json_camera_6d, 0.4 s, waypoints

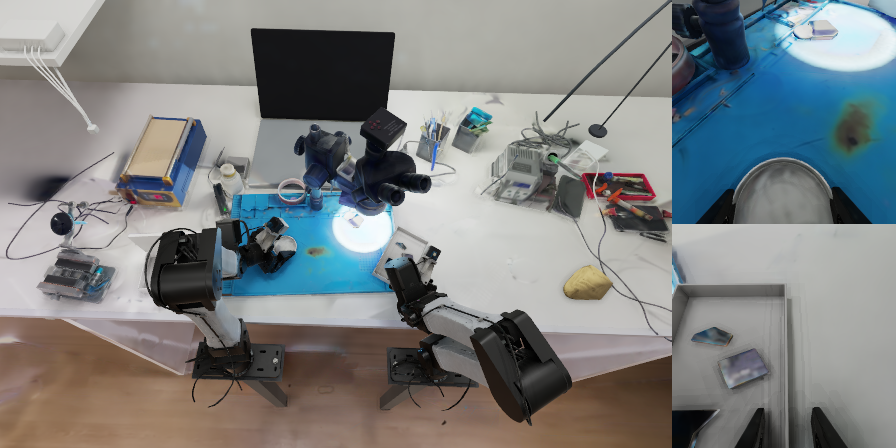R 212 136 984, 25 -24 94, 87 49 -11, 34. L -144 60 1020, 65 -16 74, 62 68 -39, 64. Camera 928, 1 -52 -85
{"right": {"position": [0.212, 0.136, 0.984], "rotation": [0.432, -0.841, -0.326, 0.867, 0.487, -0.109], "gripper": 0.034}, "left": {"position": [-0.144, 0.060, 1.020], "rotation": [0.442, -0.713, -0.544, 0.618, 0.682, -0.392], "gripper": 0.064}}

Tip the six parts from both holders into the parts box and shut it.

{"right": {"position": [0.212, 0.136, 0.984], "rotation": [0.432, -0.841, -0.326, 0.867, 0.487, -0.109], "gripper": 0.000}, "left": {"position": [-0.144, 0.061, 1.020], "rotation": [0.441, -0.714, -0.544, 0.617, 0.681, -0.394], "gripper": 0.090}}
